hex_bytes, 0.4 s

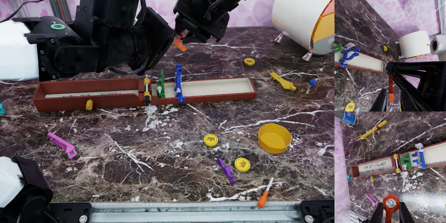R 23 306 518, -45 79 42, 83 54 -12, 19. L -4 290 477, 52 39 76, 55 -83 5, 20. Camera 540, -2 72 70, 100 2 0

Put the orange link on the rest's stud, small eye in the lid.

7F57F9800800800800DA97FF7FD805800800800C81
